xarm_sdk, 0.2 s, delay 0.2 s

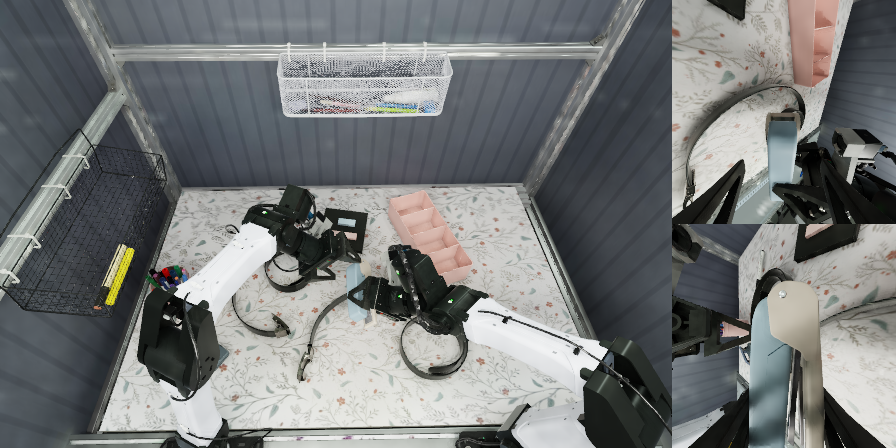R 275 -12 150, 39 66 -64, 3 -71 -71, 60. L 337 30 184, 2 -71 -71, 8 -70 71, 78. Camera -111 44 898, 62 0 -78, -1 -100 -1
right.set_servo_cartesian([274.9, -11.9, 150.4, -132.4, -17.1, -15.2])
right.set_gripper_position(546)
left.set_servo_cartesian([336.8, 29.9, 184.3, 134.9, 2.6, 4.0])
left.set_gripper_position(703)

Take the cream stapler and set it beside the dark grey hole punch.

right.set_gripper_position(443)
left.set_servo_cartesian([345.6, -1.8, 148.8, 136.0, 2.9, 5.1])
left.set_gripper_position(696)
